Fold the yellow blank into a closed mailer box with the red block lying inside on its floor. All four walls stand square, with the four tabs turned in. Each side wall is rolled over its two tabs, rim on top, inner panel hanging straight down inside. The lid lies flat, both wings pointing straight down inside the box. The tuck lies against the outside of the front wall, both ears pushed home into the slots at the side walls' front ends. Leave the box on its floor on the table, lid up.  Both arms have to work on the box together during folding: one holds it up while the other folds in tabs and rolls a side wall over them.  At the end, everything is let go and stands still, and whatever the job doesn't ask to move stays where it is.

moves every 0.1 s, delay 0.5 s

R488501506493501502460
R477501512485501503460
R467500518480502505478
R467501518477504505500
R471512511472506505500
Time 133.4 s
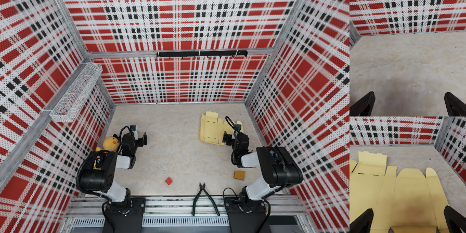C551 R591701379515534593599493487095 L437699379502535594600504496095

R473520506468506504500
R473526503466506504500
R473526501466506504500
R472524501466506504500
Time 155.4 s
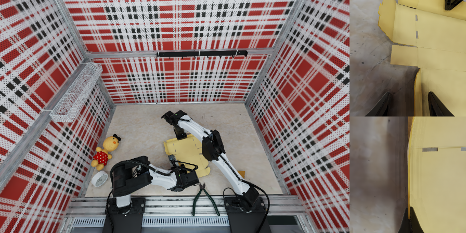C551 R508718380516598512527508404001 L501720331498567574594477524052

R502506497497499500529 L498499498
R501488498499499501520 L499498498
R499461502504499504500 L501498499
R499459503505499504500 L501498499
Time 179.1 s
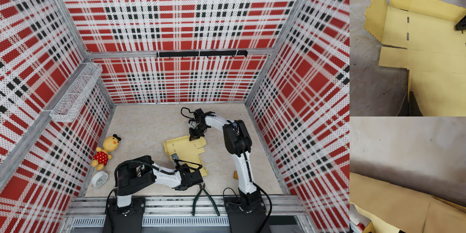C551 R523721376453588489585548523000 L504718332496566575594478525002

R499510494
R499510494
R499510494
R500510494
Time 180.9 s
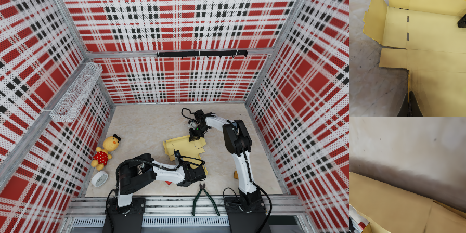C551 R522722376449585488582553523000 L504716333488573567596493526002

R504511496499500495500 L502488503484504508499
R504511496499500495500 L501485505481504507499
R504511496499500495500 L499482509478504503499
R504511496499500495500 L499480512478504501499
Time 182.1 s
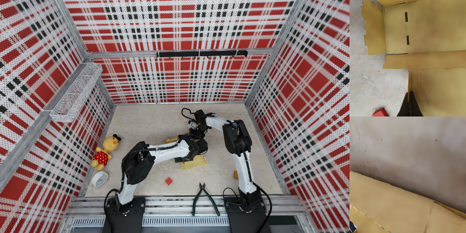C551 R521722376448585488581553523000 L503705341479594526597517516002

R504511496499500495500 L501494511493499495499
R504511496499500495500 L501495511494499495499
R505511496499500495500 L501496512495498495499
R505511496499500494500 L501495513495498495499
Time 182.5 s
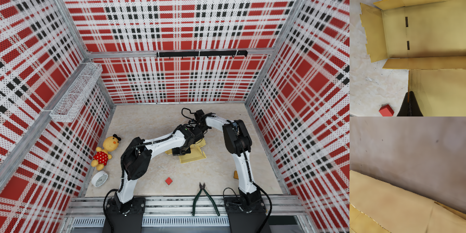C551 R521722376448584488581554523000 L501702345484597516598514515002

R505511496499500494500 L502496512496498495499
R505511496499500494500 L502496510498499496499
R505511496499500494500 L503497507500499497499
R505511496499500494500 L504497507
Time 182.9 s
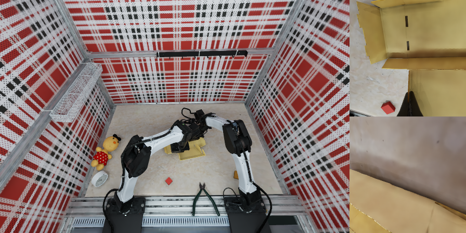C551 R521722376447584488581554523000 L500702347487599509598511515002

R505511496499500494500 L504497506
R505511496499500494500 L504497506
R505511496499500494500 L504497506
R505511496499500494500 L503498506
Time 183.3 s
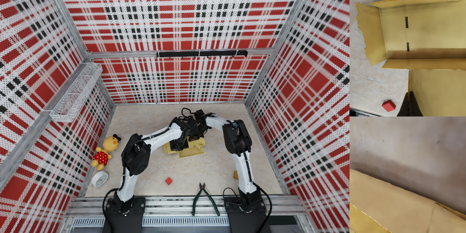C551 R521722376447584488581554524000 L500701348489599505598510515002

R505511496499500494500 L503498504
R505511496499500494500 L503499503
R505511496499500494500 L503499503
R505511496499500494500 L503499503
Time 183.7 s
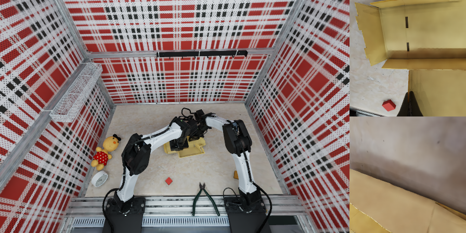C551 R521722376447584488581554524000 L500701349489599504598510515002

R505511496499500494500 L503499503
R505511496499500494500 L503499502
R505511496499500494500 L503499502
R505511496499500494500 L503499502
R505511496499500494500 L503499502
R505511496499500494500 L503499502
R505511496499500494500 L503499502
R505511496499500494500 L502500502
R505511496499500494500 L502500502
R505511496499500494500 L502500502
R505511496499500494500 L502500502
R505511495499500494500 L502500502
R505511496499500494500 L502500502
R505511496499500494500 L502500501
R505511495499500494500 L502500501
R505511495499500494500 L502500501
R505511496499500494500 L502500501
R505511495499500494500 L502500500
R505511495499500494500 L502500500
R505511495499500494500 L502500500
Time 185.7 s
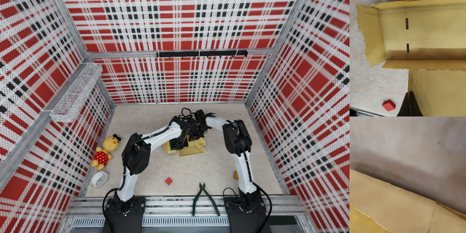C551 R521722376447584488581554523000 L500701350489599505598510516002

R505511496499500494500
R505511496499500494500
R505511496499500494500
R505511496499500494500
R505511495499500494500 L501501499499500499523
R505511495499500494500 L501502499499500499523
R505511496499500494500 L499502497498500500516
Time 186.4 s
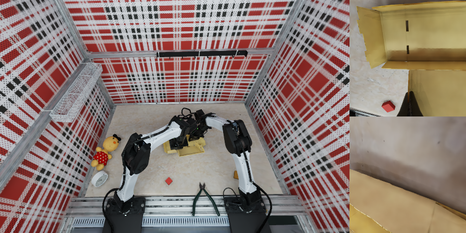C551 R521722376447584488581554523000 L500701350490599505598509516002

R505510496499500494500 L488502488494500505500
R505510496499500494500 L478501494491499505500
R505510496499500494500 L472500503488498503500
R505510496499500494500 L470499512486497500500
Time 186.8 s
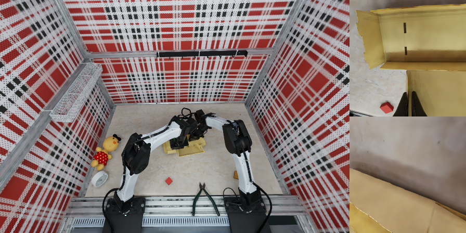C551 R521722376447584488581554524000 L503701353495599510599503517023

R505510496499500494500 L467501515485498499500
R505510496499500494500 L464513510483502496476
R505510496499500494500 L462523504482505493476
R505510496499500494500 L467524497484506493493
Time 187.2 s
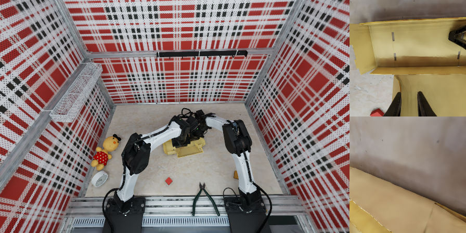C551 R521722376447584488581554523000 L504700356500599511598498518024

R505510496499500494500 L469526498484507490500
R505510496499500494500 L472525501485508487500
R505509496499500494500 L478522498486508488500
R505509496499500494500 L477526501485508487500
